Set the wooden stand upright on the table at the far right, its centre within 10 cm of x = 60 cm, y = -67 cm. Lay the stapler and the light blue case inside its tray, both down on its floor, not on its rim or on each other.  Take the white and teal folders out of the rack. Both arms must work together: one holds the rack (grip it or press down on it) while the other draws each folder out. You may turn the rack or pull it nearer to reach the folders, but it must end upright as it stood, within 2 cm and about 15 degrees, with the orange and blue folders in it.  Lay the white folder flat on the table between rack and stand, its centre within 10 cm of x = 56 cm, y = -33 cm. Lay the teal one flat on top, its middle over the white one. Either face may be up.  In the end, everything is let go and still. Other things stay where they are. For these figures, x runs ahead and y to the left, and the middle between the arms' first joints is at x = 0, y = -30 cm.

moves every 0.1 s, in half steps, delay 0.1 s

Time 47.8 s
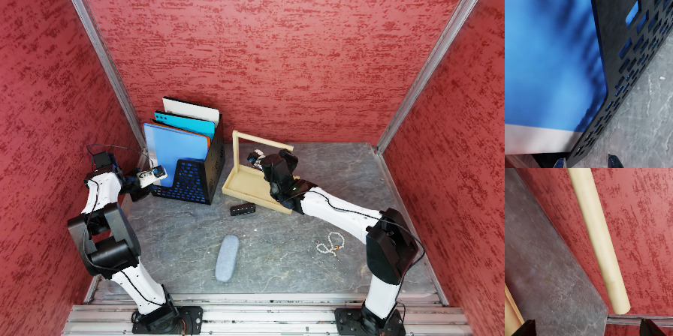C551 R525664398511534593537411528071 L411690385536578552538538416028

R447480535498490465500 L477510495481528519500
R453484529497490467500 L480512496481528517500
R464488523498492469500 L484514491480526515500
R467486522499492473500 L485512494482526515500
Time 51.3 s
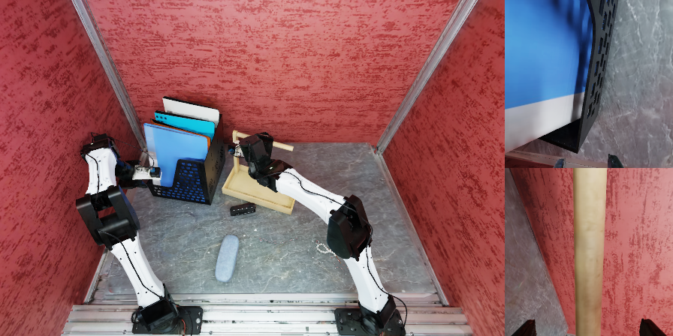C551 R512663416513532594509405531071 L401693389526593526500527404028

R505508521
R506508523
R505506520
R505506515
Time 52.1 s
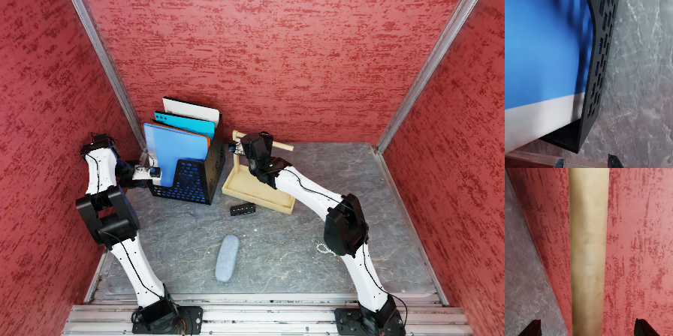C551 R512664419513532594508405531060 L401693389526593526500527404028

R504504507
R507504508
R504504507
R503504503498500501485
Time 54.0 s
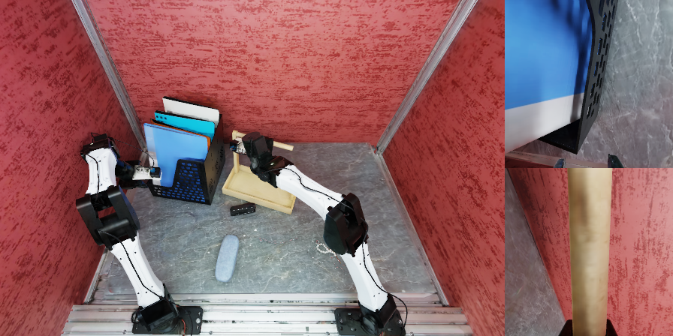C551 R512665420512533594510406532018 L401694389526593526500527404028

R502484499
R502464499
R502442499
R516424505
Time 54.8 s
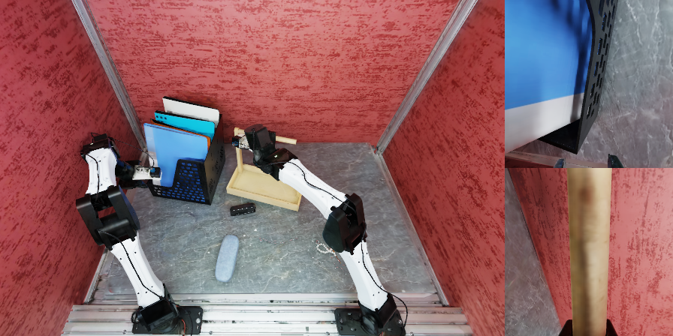C551 R518662423512538592504408538018 L401694389526593526500527404028

R584426524512492511490
R583418520513490508490
R577418520515488507490
R578418518517488507490
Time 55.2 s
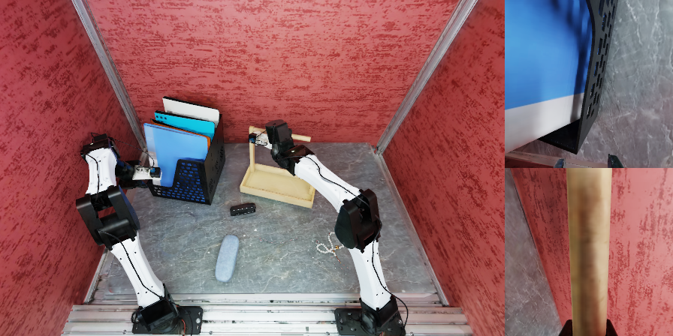C551 R532663428510541591505409540018 L401694389526593526500527404028

R580418517517488507490
R575418514517488507490
R578418511517488507490
R579416509517486507490
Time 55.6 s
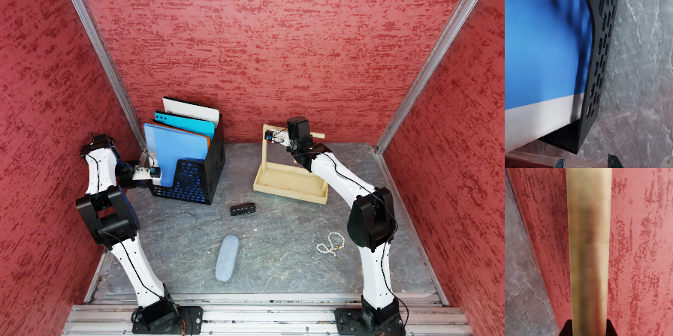C551 R544663432507541591505409541018 L401694389526593526500527404028

R574416506519486506490
R575414504519486506490
R575414504521486505490
R572414501521486505490
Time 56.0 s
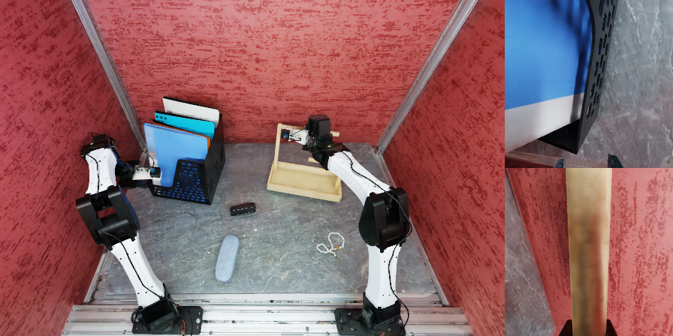C551 R558664434503543590505410542018 L401694389526593526500527404028

R573414498520486504490
R576414495520486504490
R571414492522484503490
R573414490522484503490
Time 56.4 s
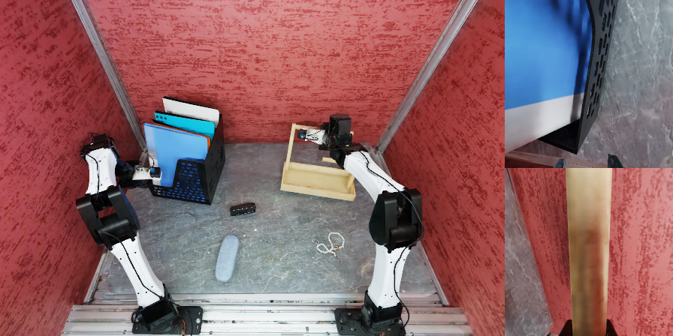C551 R574664435499544590506410544018 L401694389526593526500527404028

R572416488522484503490
R563416487522484503490
R564418484523484500490
R566420482522484501490
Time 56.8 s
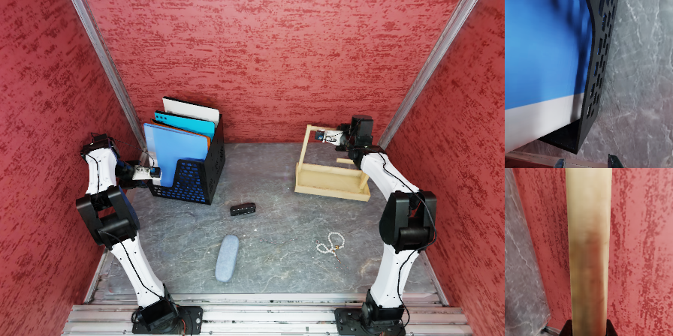C551 R587665434496543590505410544018 L401694389526593526500527404028

R553422482522484501490
R555426481522486501490
R548430479522484501490
R540432480520486502490
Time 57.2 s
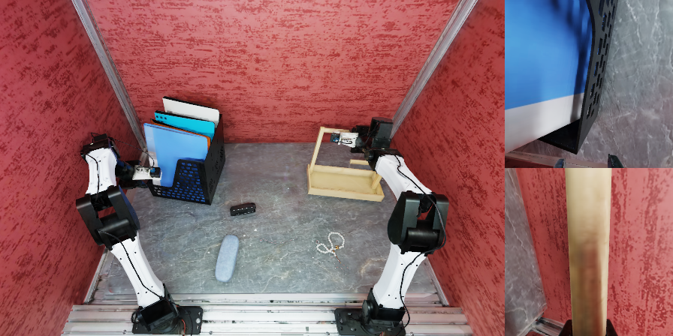C551 R600665432492542590504409542018 L401694389526593526500527404028

R530444481518488502490
R518454485518488502490
R508460487516490503490
R501468489513492502490
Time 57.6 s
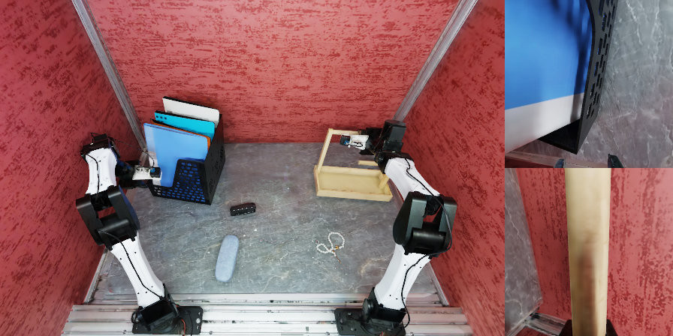C551 R606664431489539591503408539018 L401694389526593526500527404028

R497474491511494502490
R497480491510494503490
R495486491508496504490
R496488493505496502490
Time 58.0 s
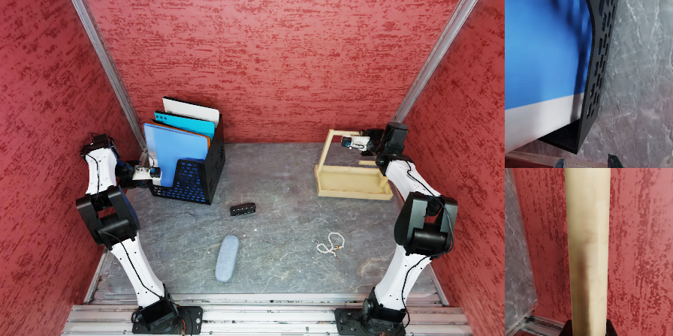C551 R606664431488536593502407536018 L401694389526593526500527404028

R496492493
R497498492
R497498492
R497496492
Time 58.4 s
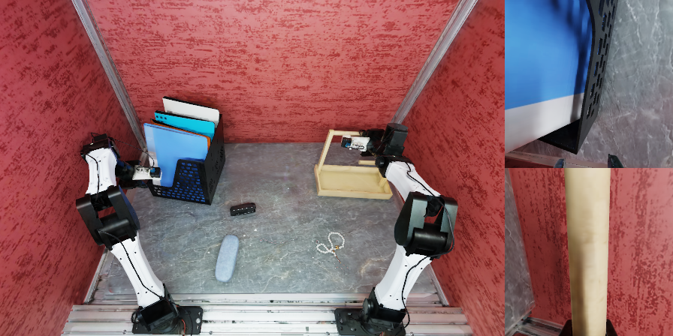C551 R606664431487534593502406535018 L401694389526593526500527404028

R497496492
R497498492
R497496492
R497496492
R497498492
R497498492
R497498492
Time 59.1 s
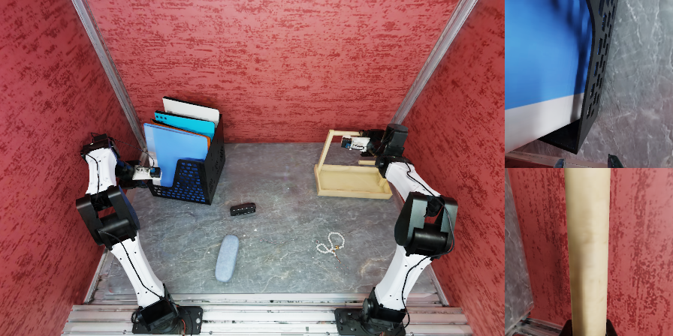C551 R606664431487534593501406534018 L401694389526593526500527404028

R496498495
R496498495
R497498497
R497498497
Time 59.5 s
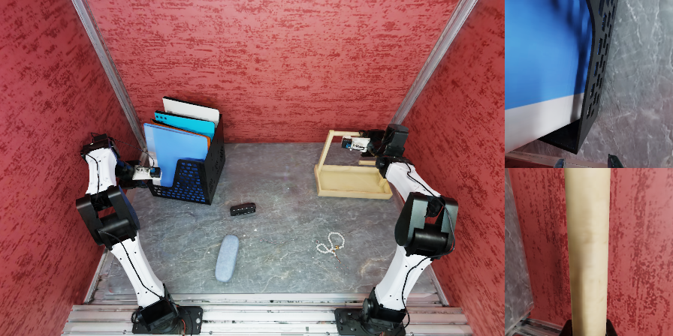C551 R606664430486534593501406534018 L401694389526593526500527404028

R497498497
hold
hold
hold
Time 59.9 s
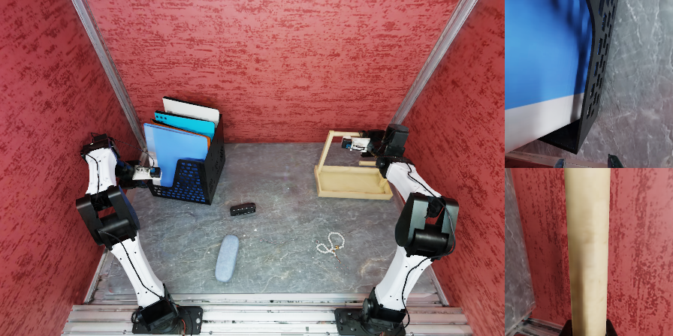C551 R606664430486535593501406535018 L401694389526593526500527404028

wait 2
R500498500501500504540
R500498500501500504540
R501496502503500501539
R503492503505500496511
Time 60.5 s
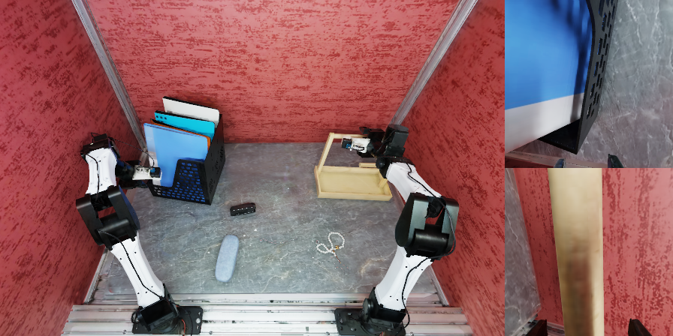C551 R605665429485536592505407537061 L401694389526593526500527404028

R503490503504500494505
R503490503504500494500
R503490503504500494500
R503492503504500494500
R503488497504500494500
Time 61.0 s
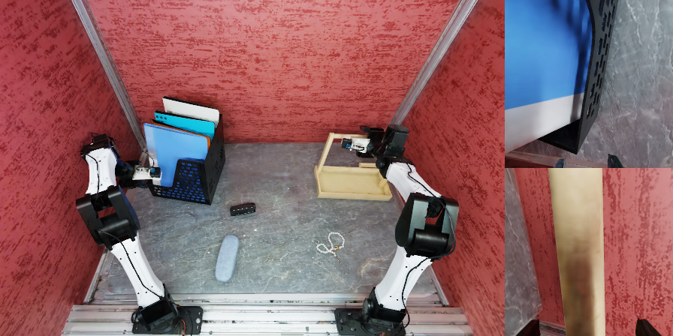C551 R605665429485536592505407537066 L401694389526593526500527404028

R504484492505500496500
R504474473503502497514
R506466456504502499514
R506458439502502499514
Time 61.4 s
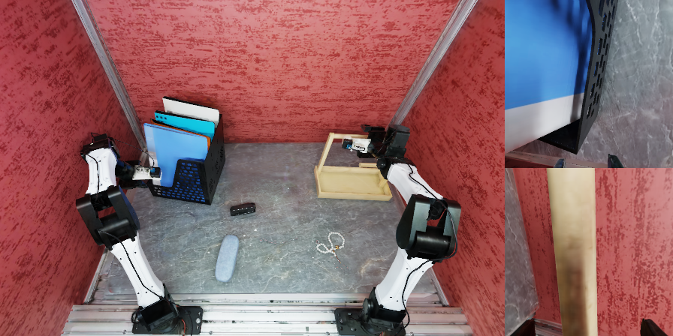C551 R605662426486534593503406535079 L401694389526593526500527404028

R507454428502500499507
R504468439
R496484434492500503500
R489498430489500506500
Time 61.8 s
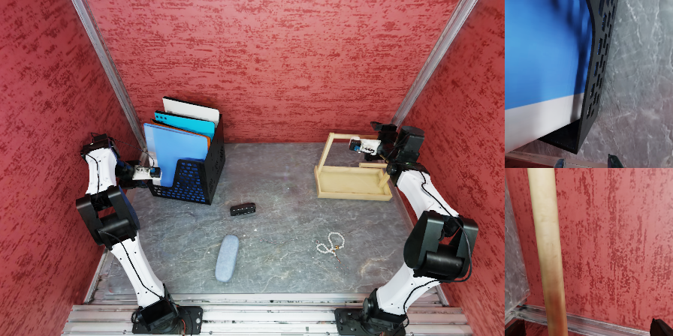C551 R607651415487529595502405530086 L401694389526593526500527404028

R487510432486502507500
R470520436486508513500
R451534445484512520500
R439552447479518526500
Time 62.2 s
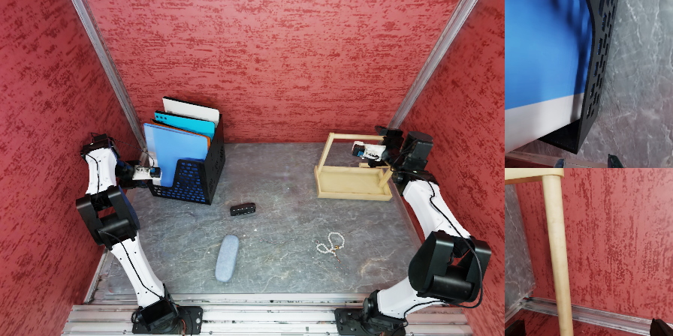C551 R603649404489531594506405532086 L401694389526593526500527404028

R453546468480516522500
R460544469482520521500
R460544465481524524500
R446554453479526526500
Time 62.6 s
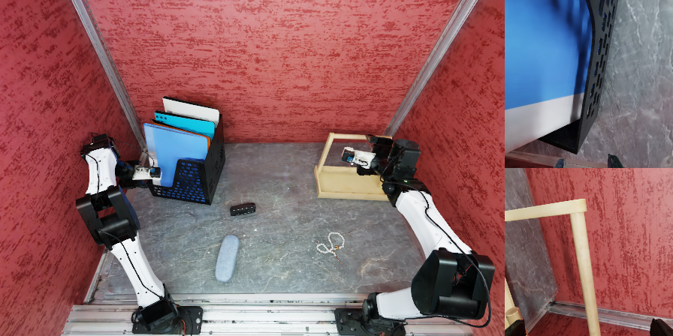C551 R594654398491536593516409537086 L401694389526593526500527404028

R455542463483522523500
R462542462483526523500
R462546462481528524500
R446556453479528526500
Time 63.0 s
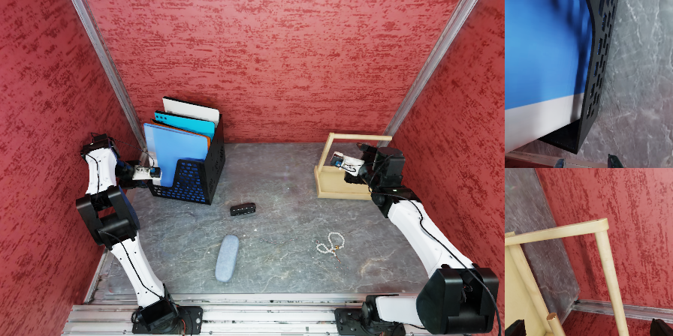C551 R585656392493540592526412540086 L401694389526593526500527404028

R459546461482524521500
R465544461482528521500
R465546459482530521500
R449552450479530524500
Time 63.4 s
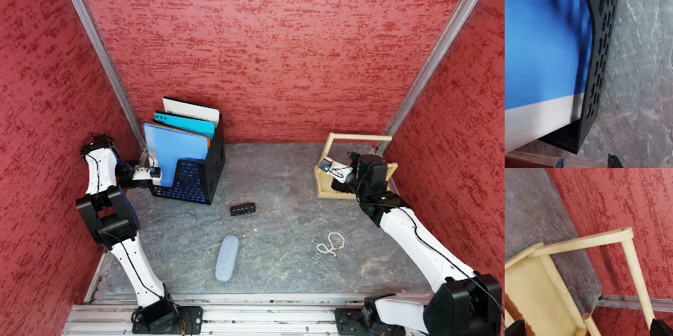C551 R576660385496544590538418542086 L401694389526593526500527404028

R462548458481526519500
R469546460483528519500
R467548454482530521500
R450550447481530524500
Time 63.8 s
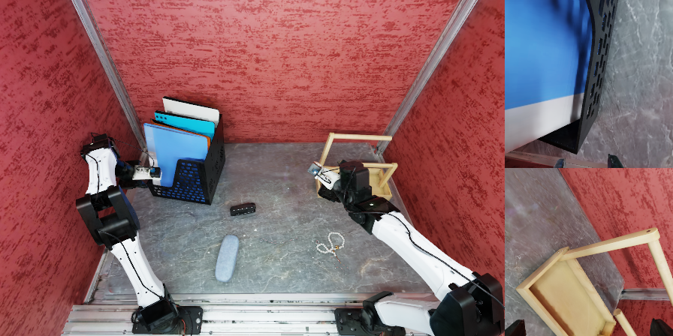C551 R567664379499550587550425544086 L401694389526593526500527404028

R464542457483526519500
R469542458485530518500
R466544457483532519500
R449546450481532519500
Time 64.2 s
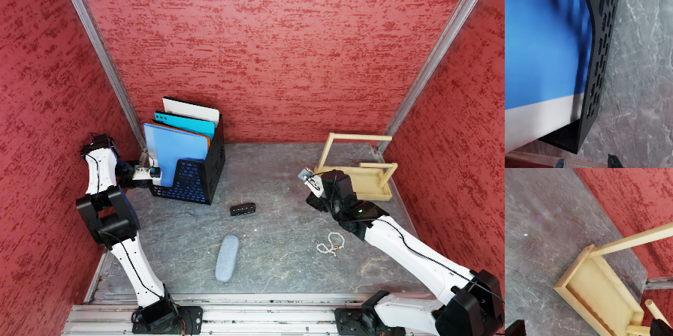C551 R557669370500555583562435543086 L401694389526593526500527404028

R462540464484528514500
R464536468486530515500
R462534462487532517500
R445536456486532520500
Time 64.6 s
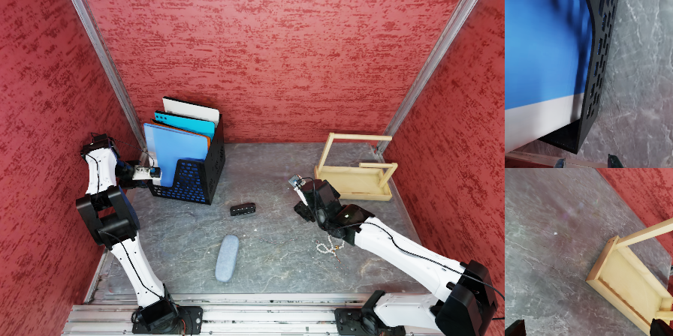C551 R549673364502561579570443542086 L401694389526593526500527404028

R459532466488526515500
R462534464487530513500
R461534461488530515500
R446536453486530515500
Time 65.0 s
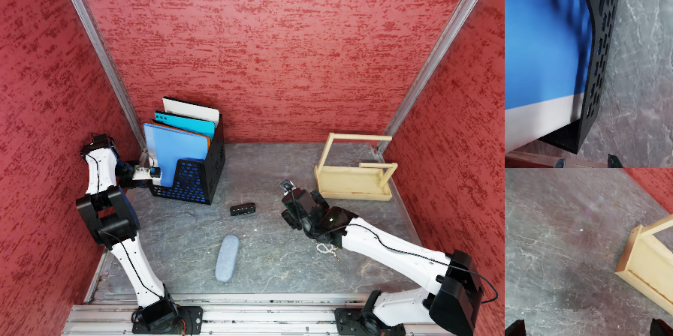C551 R539678357502566575580454538086 L401694389526593526500527404028

R462532462489526512500
R464532464489528510500
R461534461489530512500
R446536453488530515500
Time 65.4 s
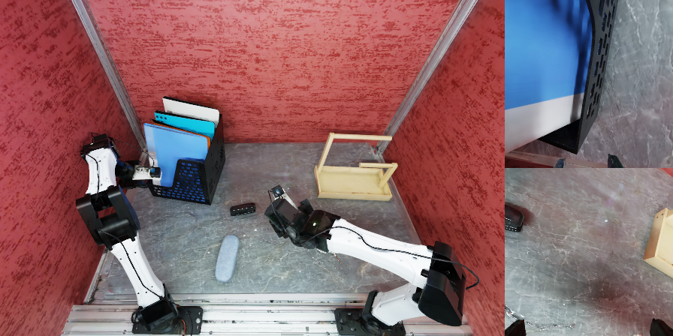C551 R530681351502571571588465533086 L401694389526593526500527404028

R461534461491526510500
R464534462488528508500
R460536459489528510500
R444540449486528513500
